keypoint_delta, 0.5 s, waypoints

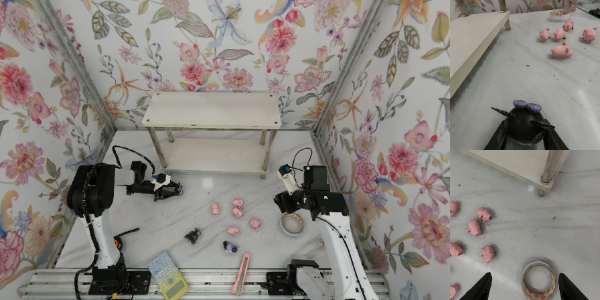R 215 701 368, -23 83 51, 91 0 41, 69. L -214 843 476, 94 32 7, 4 10 -99, 38. Camera 876, 0 77 64, 100 0 0

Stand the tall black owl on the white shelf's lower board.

R457523535475485484453494504 L496498499502504474498500530
